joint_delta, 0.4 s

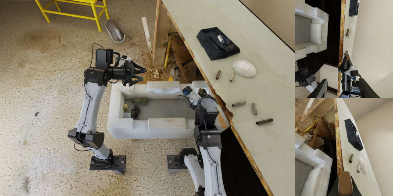R joints 2 39 60 -33 18 -55, 255 -272 568, 94 -27 -20, 2 -55 83, 14. L joints -12 94 117 -64 61 -58, 317 14 625, 18 -93 -31, 14 -29 95, 52. Camera -149 -1 1181, 52 -1 -86, -1 -100 0

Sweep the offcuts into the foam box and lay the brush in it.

R203619715363479712486 L499482490513506499501
